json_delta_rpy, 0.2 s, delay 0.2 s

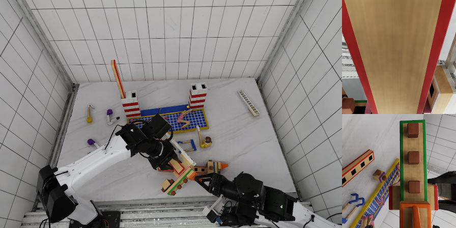R 99 -119 190, 42 81 -41, -2 46 89, 53. L 164 -26 198, -15 -57 -81, 57 -72 40, 31. Camera -99 -2 933, 55 -2 -83, -4 -100 0

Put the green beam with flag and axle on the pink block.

{"right": {"position": {"x": 0.0, "y": 0.3, "z": 0.8}, "grip": 0.57}, "left": {"grip": 0.00}}
